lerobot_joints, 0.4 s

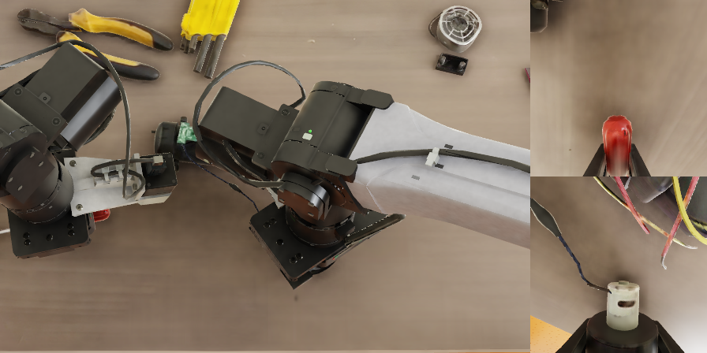R joints 63 132 108 -67 -4 27, 189 -2 30, -8 2 -100, 57 -82 -6, 53. L joints -38 95 54 -46 0 40, 222 232 27, 4 -2 -100, -98 -21 -4, 19. Camera -8 27 869, 30 2 -95, 0 -100 -2
{"right_j1.pos": 62.7, "right_j2.pos": 131.8, "right_j3.pos": 107.8, "right_j4.pos": -66.6, "right_j5.pos": -3.9, "right_j6.pos": 27.2, "right_grip.pos": 58, "left_j1.pos": -38.4, "left_j2.pos": 95.0, "left_j3.pos": 54.1, "left_j4.pos": -45.7, "left_j5.pos": 0.3, "left_j6.pos": 39.9, "left_grip.pos": 20}

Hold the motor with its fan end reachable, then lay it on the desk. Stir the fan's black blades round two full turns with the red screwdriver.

{"right_j1.pos": 62.3, "right_j2.pos": 131.1, "right_j3.pos": 106.5, "right_j4.pos": -65.5, "right_j5.pos": 0.3, "right_j6.pos": 26.4, "right_grip.pos": 13, "left_j1.pos": -38.4, "left_j2.pos": 96.7, "left_j3.pos": 52.9, "left_j4.pos": -46.1, "left_j5.pos": 0.7, "left_j6.pos": 39.9, "left_grip.pos": 0}
